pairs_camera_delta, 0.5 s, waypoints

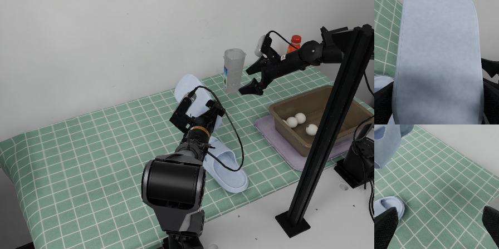R 190 -141 1100, -71 26 65, 33 -69 64, 99. L 57 -25 1005, 21 -40 89, 52 -73 -45, 90. Camera 872, 0 -72 -69

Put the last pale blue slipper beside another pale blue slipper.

R: position x=-9 y=+20 z=-61 rotation rx=-11.5 ry=-17.8 rz=-7.6 grip=+1 | L: position x=+36 y=+5 z=-48 rotation rx=+0.7 ry=+20.2 rz=-20.6 grip=-40
